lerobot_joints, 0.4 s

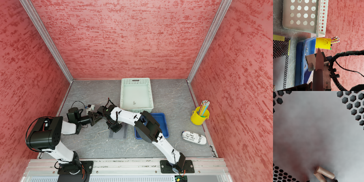R joints 59 135 112 -67 0 104, 235 88 16, 0 1 -100, -71 -71 0, 24. L joints 6 95 22 47 73 -65, 296 173 104, 35 -93 -14, 6 -12 99, 10. Camera -133 -58 888, 64 -1 -77, -1 -100 0
{"right_j1.pos": 59.2, "right_j2.pos": 135.5, "right_j3.pos": 112.5, "right_j4.pos": -66.8, "right_j5.pos": -0.2, "right_j6.pos": 104.0, "right_grip.pos": 25, "left_j1.pos": 5.9, "left_j2.pos": 95.3, "left_j3.pos": 21.8, "left_j4.pos": 46.6, "left_j5.pos": 72.9, "left_j6.pos": -65.1, "left_grip.pos": 10}

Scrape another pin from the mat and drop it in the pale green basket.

{"right_j1.pos": 59.0, "right_j2.pos": 136.6, "right_j3.pos": 112.0, "right_j4.pos": -67.7, "right_j5.pos": -0.3, "right_j6.pos": 104.3, "right_grip.pos": 0, "left_j1.pos": 5.9, "left_j2.pos": 95.3, "left_j3.pos": 21.8, "left_j4.pos": 46.6, "left_j5.pos": 72.9, "left_j6.pos": -65.1, "left_grip.pos": 0}
